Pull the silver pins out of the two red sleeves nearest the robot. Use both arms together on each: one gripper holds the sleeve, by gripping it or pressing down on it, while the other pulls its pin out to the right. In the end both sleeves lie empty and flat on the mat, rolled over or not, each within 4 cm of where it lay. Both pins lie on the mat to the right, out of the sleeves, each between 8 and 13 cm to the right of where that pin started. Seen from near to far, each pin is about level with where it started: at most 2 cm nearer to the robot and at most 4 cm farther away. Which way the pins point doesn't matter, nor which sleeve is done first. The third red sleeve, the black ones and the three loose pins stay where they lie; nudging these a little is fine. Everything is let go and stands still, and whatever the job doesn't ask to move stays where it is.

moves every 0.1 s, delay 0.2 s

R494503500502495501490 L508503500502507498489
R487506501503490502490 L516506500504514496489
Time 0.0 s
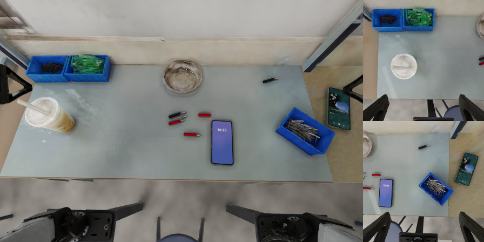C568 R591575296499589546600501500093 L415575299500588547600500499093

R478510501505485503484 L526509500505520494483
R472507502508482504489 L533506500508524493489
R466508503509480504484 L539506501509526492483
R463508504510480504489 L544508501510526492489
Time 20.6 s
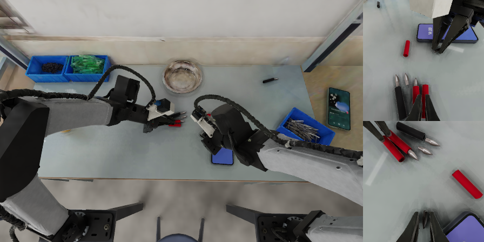C568 R519650298459583538569500573017 L495644308586550497497500400007

L500501497
L500501498
hold
hold
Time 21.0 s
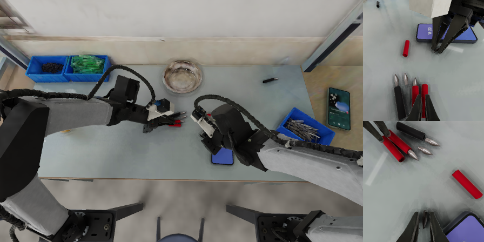C568 R519650298459583538569500573017 L495644307586551497497499400007

L500502499
L500504499
R501500499499500500495 L500505499
R500500499499500500495 L500506499
R501500499499500500495 L500506500
R501500500499500500495 L501504502
R501500500500501499495 L501503503
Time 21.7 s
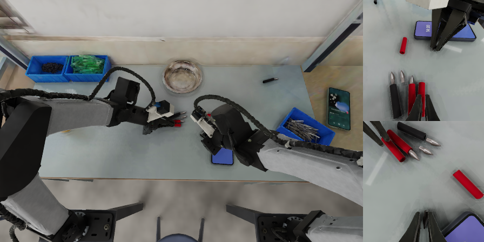C568 R519650298459583538568501573012 L494646306586551496497497400007

R501500501500501499495 L501503503
R502500501 L501503503
R502500501 L501503503
R502500501 L500502503
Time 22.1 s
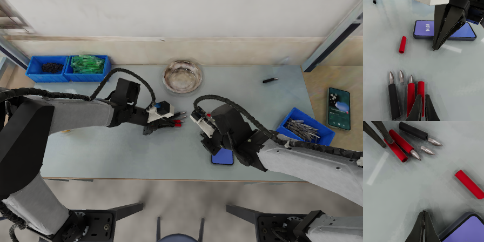C568 R519650298458583537568501573003 L495647306586550495496498400007

R502500501 L500502503
R502500501500501499507 L500503503
R502500501 L500502502
R502500501 L500502502
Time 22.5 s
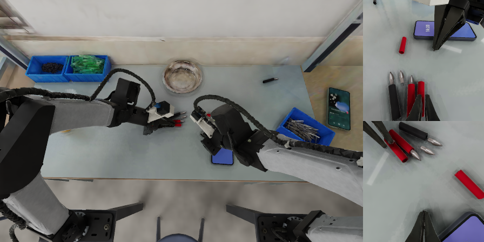C568 R519650298458583537568501573003 L495647306587550495496498400007

R502500501 L499502502
R502500501 L499502501
L499502501
L499502501
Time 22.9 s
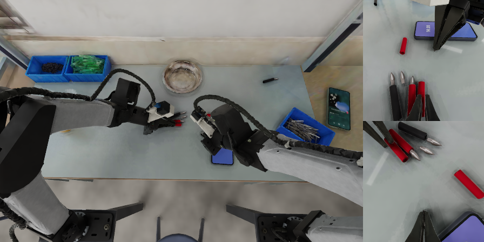C568 R519650298459583538569501573003 L495647307587550496496499400007

L499502501
L499502501
L499502501
L499502501
L499502501
L499502501
L499502501
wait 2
R499498500500499500508
R499497500
R499496500
R498495501
